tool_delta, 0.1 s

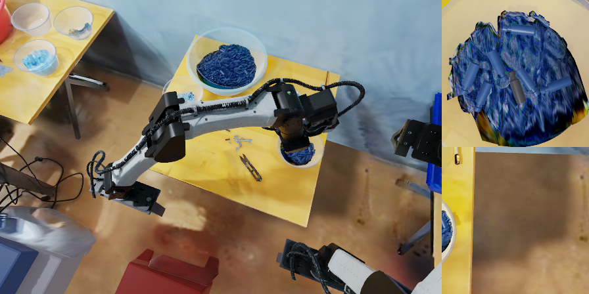R 406 481 196, 14 88 46, 95 1 -32, 94. L 210 676 288, 33 94 7, 19 1 -98, 21. Camera 797, 0 93 37, 100 0 0

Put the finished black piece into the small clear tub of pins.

R500500500 L506501481498504500501
